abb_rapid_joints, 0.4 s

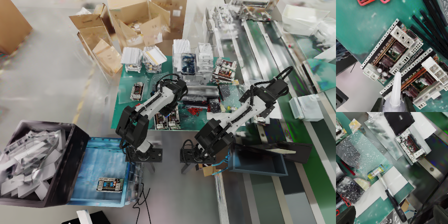R joints -53 76 79 -59 -6 -9, 215 -410 239, 41 -38 -83, -68 -74 0, 94. L joints -34 85 67 -74 -11 -85, 219 44 124, 10 17 -98, 77 -64 -3, 25. Camera -185 36 905, 46 -1 -89, 2 -100 2
T_ROB_R: MoveAbsJ [-52.5,76.4,78.6,-59.0,-5.8,-8.6], vmax, fine, tool0;
T_ROB_R: g_MoveTo 93.7;
T_ROB_L: MoveAbsJ [-34.5,84.5,67.4,-73.7,-11.4,-84.6], vmax, fine, tool0;
T_ROB_L: g_MoveTo 24.8;

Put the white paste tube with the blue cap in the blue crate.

T_ROB_R: g_MoveTo 94.0;
T_ROB_L: MoveAbsJ [-3.1,67.6,51.4,-68.2,-10.2,-60.5], vmax, fine, tool0;
T_ROB_L: g_MoveTo 23.0;
